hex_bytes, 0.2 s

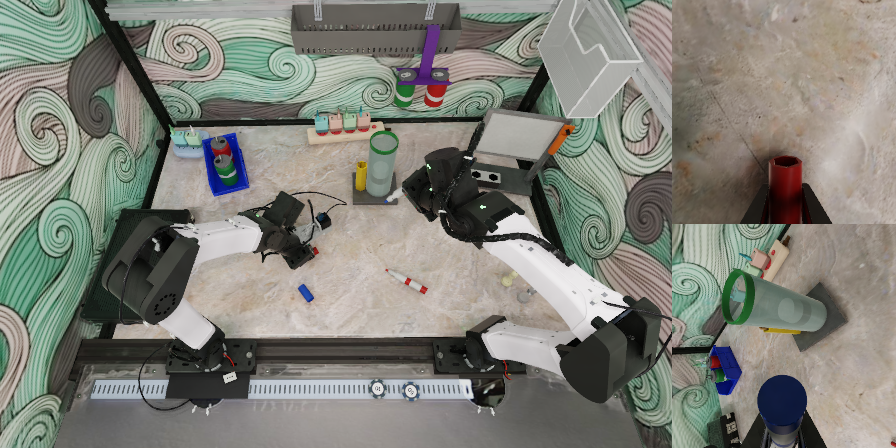R 150 645 474, -28 63 72, 62 70 -36, 17. L -89 850 410, 39 90 19, 53 -6 -85, 21. Camera 876, -2 86 51, 100 2 0

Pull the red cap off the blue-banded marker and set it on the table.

800800800800800800FFF7F78008028008037FBFFF
